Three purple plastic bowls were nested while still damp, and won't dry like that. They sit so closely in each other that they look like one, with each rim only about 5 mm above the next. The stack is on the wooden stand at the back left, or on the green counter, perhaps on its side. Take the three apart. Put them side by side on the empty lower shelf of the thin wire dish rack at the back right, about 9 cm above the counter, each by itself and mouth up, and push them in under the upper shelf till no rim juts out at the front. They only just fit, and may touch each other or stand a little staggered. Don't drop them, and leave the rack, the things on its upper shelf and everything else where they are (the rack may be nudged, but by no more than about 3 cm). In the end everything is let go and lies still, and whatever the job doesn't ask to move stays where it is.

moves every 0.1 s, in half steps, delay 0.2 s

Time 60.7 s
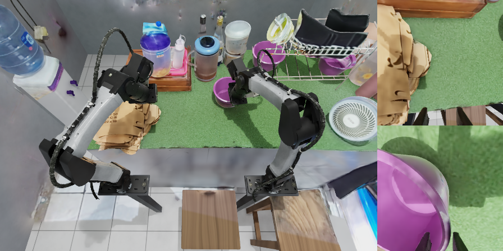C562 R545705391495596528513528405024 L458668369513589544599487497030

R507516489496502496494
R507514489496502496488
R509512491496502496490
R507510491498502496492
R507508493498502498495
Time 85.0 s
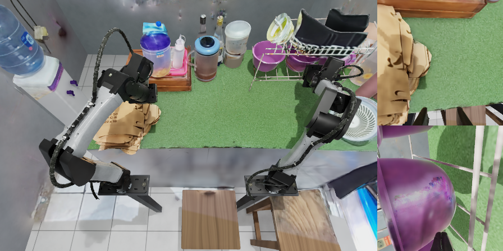C562 R632690422509553584495585447003 L458668369513589544599487497031

R458420383470500506538
R454430375461500509531
R460446379455500510540
R462464379453500510537
R465490394455500510524
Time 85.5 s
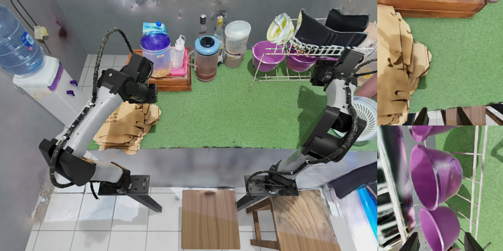C562 R627667405510559580494581441059 L458668369513589544599487497031

R468506408459500509506
R476518432469500509500
R482518449478500506500
R487514463486500503500
R492506471490500503500
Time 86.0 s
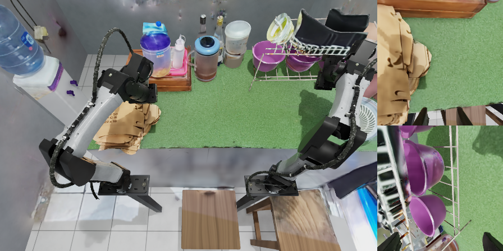C562 R623665394508572568491569428083 L458668369513589544599487497031

R492502475492498501500
R492500477494498500500
R494498480
R499496486
R500502494
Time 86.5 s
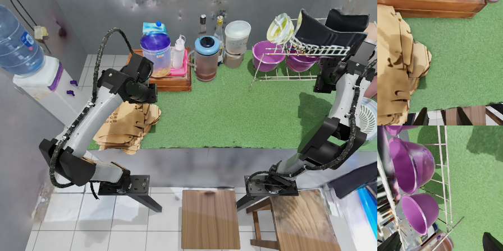C562 R622665391507574566491567426083 L458668369513589544599487497031

R500506498
R500506502
R500504502
R500504502
R500504502
R500504502
R500504502
R500504502
R500504502
R500504502
R500504502
R500504502
R500504502
R500504502
R500504502
R500504502
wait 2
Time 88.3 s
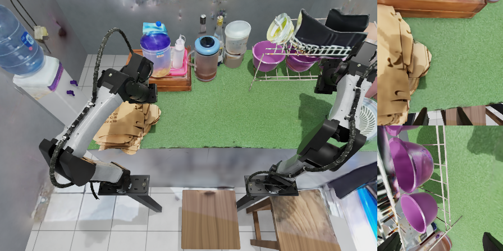C562 R622665390507575566491566426083 L458668369513589544599487497031

hold
hold
hold
hold
hold
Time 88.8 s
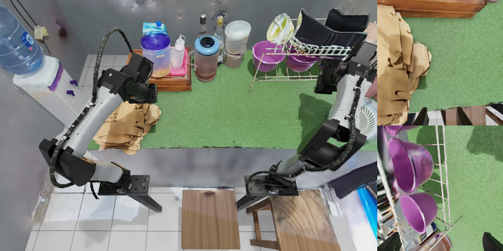C562 R622665390507575566491566426083 L458668369513589544599487497031

done
